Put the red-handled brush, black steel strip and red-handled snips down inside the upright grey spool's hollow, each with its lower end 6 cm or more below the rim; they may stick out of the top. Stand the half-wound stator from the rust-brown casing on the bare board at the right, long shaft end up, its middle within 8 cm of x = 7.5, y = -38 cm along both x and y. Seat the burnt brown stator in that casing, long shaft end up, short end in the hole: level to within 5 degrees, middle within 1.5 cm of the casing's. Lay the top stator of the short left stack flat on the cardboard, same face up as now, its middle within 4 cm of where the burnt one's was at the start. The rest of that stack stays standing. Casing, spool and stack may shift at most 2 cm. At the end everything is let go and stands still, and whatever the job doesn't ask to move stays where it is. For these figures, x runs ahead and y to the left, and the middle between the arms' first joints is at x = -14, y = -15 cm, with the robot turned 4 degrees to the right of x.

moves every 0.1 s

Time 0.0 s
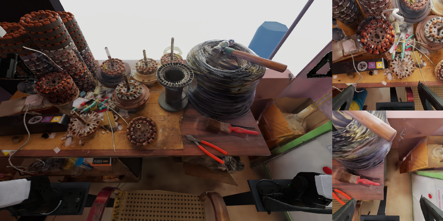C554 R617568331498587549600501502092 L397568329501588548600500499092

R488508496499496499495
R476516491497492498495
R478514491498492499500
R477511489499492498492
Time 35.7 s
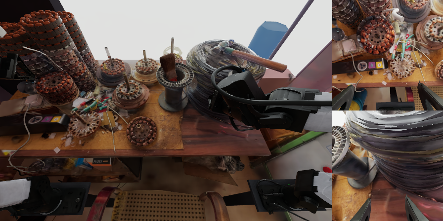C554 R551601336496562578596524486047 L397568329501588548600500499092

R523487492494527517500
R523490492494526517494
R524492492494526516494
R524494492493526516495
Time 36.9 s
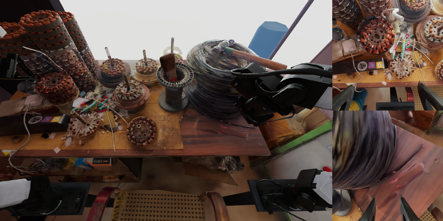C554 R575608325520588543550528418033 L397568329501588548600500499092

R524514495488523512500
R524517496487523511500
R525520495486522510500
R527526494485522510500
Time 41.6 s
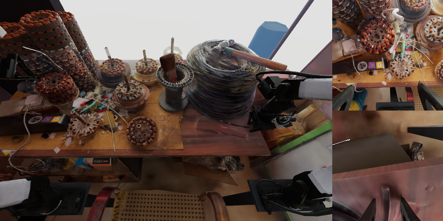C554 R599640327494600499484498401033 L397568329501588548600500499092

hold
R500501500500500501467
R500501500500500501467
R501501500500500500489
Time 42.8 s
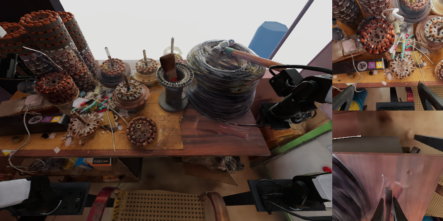C554 R598625321500599513503513401011 L397568329501588548600500499092

R495453500517481485490
R493452506519481486490
R491451512520481486490
R490451512520482486490
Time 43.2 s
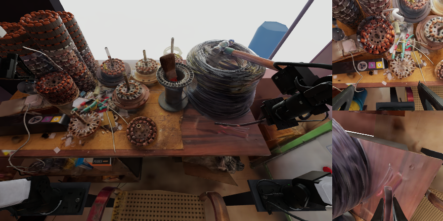C554 R595615320507596526523524406011 L397568329501588548600500499092

R489451512520482486490
R490451512520482486490
R490449512521483486490
R489449511521483486490
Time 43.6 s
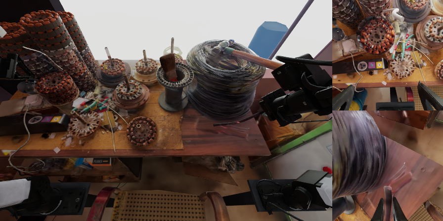C554 R590604323510590543546535418011 L397568329501588548600500499092

R489448511521483487490
R489447511521482487490
R489446511522482487490
R488445510522482487490
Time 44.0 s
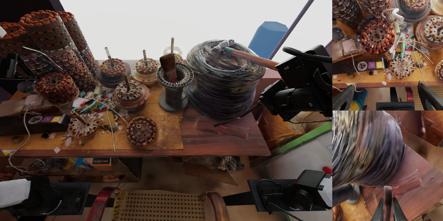C554 R584592326509578562568541438011 L397568329501588548600500499092

R488445509522482487490
R488445509522482488490
R488445508521482488490
R488445506520482487490
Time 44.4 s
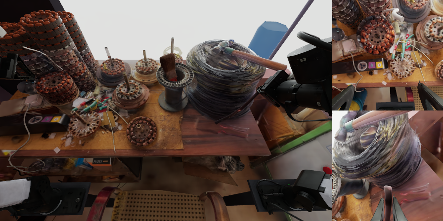C554 R579582329504567574581542458011 L397568329501588548600500499092

R487446506520482487490
R486446505521482487490
R484447506520482487490
R483448506520481487490
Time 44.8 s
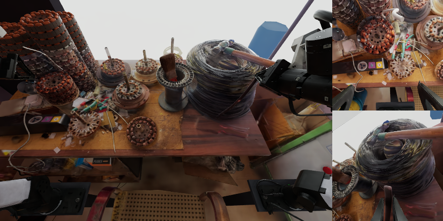C554 R571569334493550586592537486011 L397568329501588548600500499092

R480450507520481487490
R476453507519480486490
R470456509518479486490
R465459512517479486490
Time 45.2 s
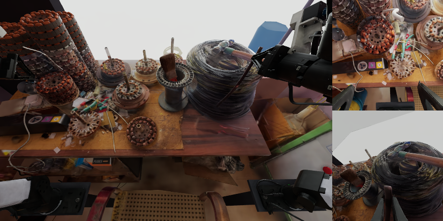C554 R564558339482535592596526509011 L397568329501588548600500499092

R462466513515479487490
R461468513514480488490
R467471510512483491490
R466472511512485492490
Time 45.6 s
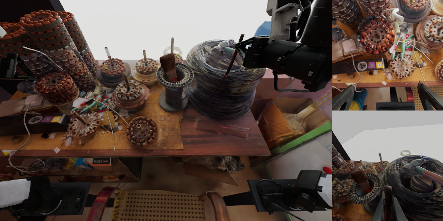C554 R553553345471528591595513527011 L397568329501588548600500499092

R465472513513485493490
R463472514513485493490
R463474515513485493490
R462471516513485494490
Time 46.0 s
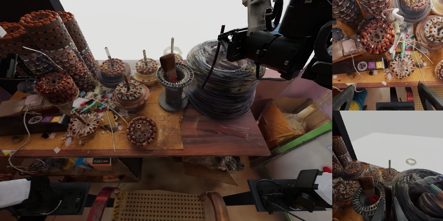C554 R540550352458521589591500543011 L397568329501588548600500499092

R463471516513485494490
R464471516513486494490
R468471515512487494490
R472472512512488495490
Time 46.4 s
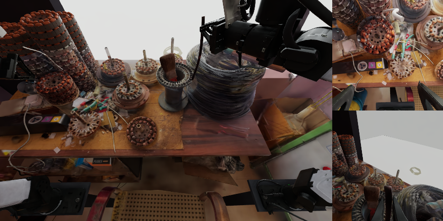C554 R528547359448517584583488554011 L397568329501588548600500499092

R477473510511489497490
R485475505508492499490
R488476503507494500490
R489475503507495501490
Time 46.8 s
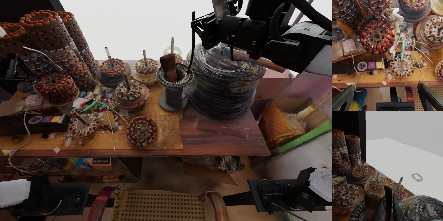C554 R522545362442514580578481559011 L397568329501588548600500499092

R490476503507495501490
R491478503506495501490
R493478503505496501490
R493478502505496502490
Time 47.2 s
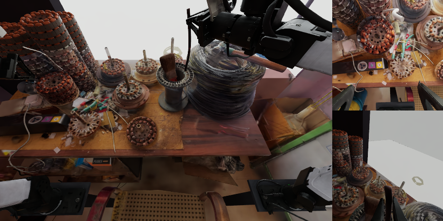C554 R519544364439513578575478562011 L397568329501588548600500499092

R493479502505497502490
R494480502505497501490
R496480501504498502490
R499480499504498502490
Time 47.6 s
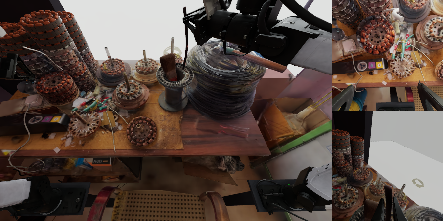C554 R517544365438513577574476563011 L397568329501588548600500499092

R500480498503499503490
R501481498503499503490
R501481498503499503490
R501482498503499503490
R501482498503499503490
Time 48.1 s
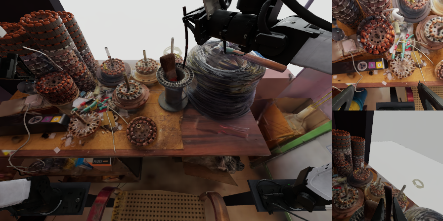C554 R516544365437512577573475564011 L397568329501588548600500499092

R502482499503500503490
R502482499502500503490
R502482499502500503490
R502482499502500504490
R502483499502500503490
R502483499502500503490
R502483499502500503490
R502483499502500503490
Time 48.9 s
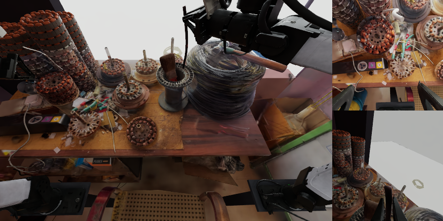C554 R516543365437512577573475564011 L397568329501588548600500499092

R501498499502500503490
R501516498502500503490
R501523498
R502535496
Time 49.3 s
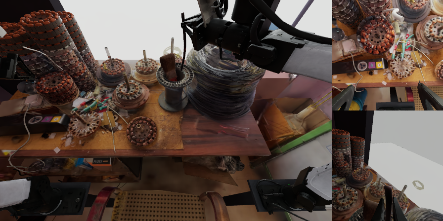C554 R515548366437509577574475563011 L397568329501588548600500499092

R503529494
R503530494
R504532493
R503531493
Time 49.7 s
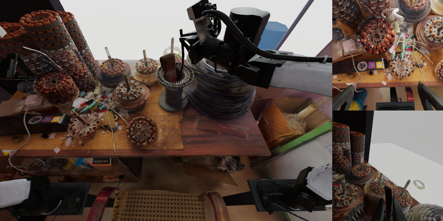C554 R515560366437508577574475563011 L397568329501588548600500499092

R503531494
R503535494
R502536496
R501541496
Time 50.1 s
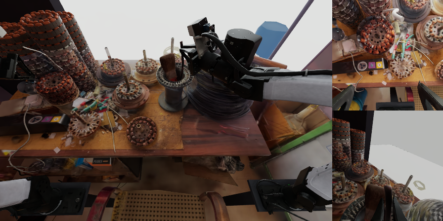C554 R516569365437506577574475562011 L397568329501588548600500499092

R500533498497500498490
R500530497497500498490
R500524497
R501524497
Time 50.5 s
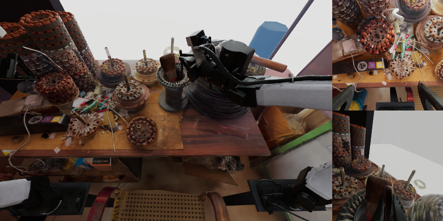C554 R516575365437506577574475562011 L397568329501588548600500499092

R501526497497500499490
R501521497
R501518497
R501516497
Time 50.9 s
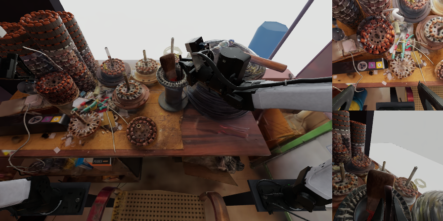C554 R516579364437507577574475563011 L397568329501588548600500499092

R501518496
R501519496
R501518497
R500515497
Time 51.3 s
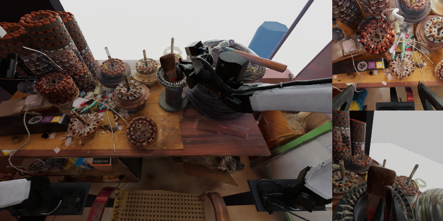C554 R517582364437507577574475563011 L397568329501588548600500499092

R500512497
R501510497
R501509496
R501509496
R501509497
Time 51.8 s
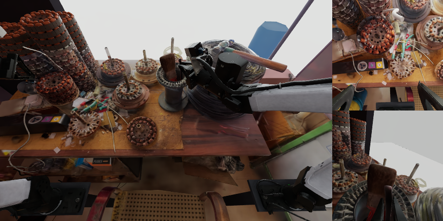C554 R517583364437508577574475563011 L397568329501588548600500499092

R501508497
R501508497
R501508497
R501508497
R500506497
R500503498
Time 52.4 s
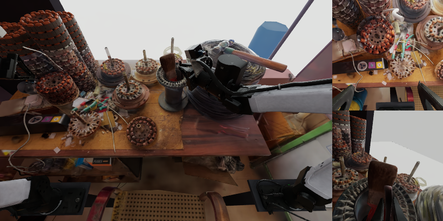C554 R517585364437509577574475563011 L397568329501588548600500499092

R499501498
R499501498
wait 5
R499500499500499500523 L515501500503503499488
R500500500500500500523 L530502499505507498488
